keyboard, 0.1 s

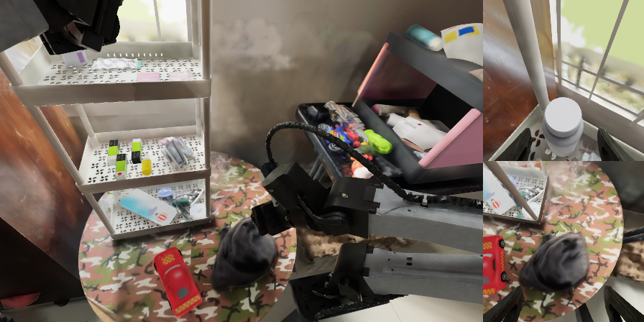R 119 493 304, -25 83 50, 90 1 44, 80. L -310 185 481, -66 35 66, 70 -1 71, 65. Camera 745, 7 72 69, 99 -10 0

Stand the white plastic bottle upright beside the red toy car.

L> a2 r1 w2
